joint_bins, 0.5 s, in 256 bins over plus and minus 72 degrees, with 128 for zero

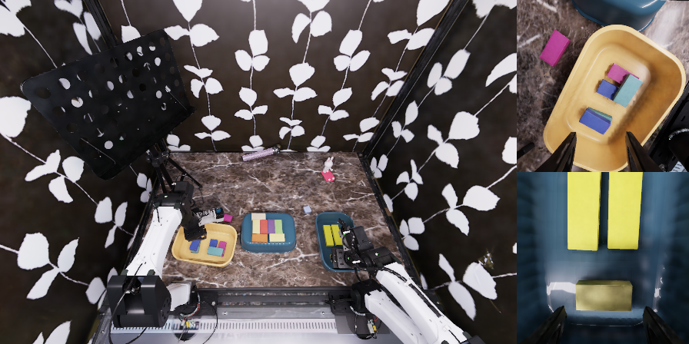R joints 16 43 25 -55 4 14, 146 -273 44, 29 2 -96, 1 -100 -2, 72. L joints 1 73 62 -74 11 70, 218 271 136, 7 -20 -98, -94 -33 0, 50. Camera -101 71 899, 62 -2 -78, -1 -100 2

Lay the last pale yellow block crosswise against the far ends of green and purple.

127 139 127 133 127 126 199 128 128 128 128 128 128 135
